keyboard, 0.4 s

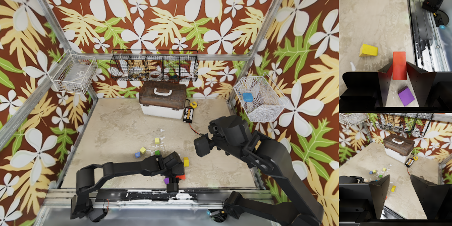R 151 493 293, -34 63 70, 90 1 43, 47. L 55 836 222, 57 82 0, -1 0 -100, 27. Camera 881, 0 78 63, 100 0 0

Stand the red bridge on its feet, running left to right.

R> x1 L> f7 w1 x6
